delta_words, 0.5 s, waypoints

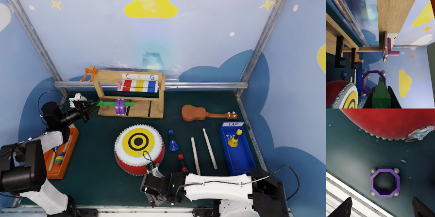R -7 815 229, -22 93 30, 83 2 56, 87. L -297 643 557, 80 0 61, 0 -100 0, 18. Camera 893, 1 77 64, 100 -1 0

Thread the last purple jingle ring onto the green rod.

R right 10 down 8 near 3 tipnear 1 tipright 2 close 1 L down 1 ccw 1 close 18
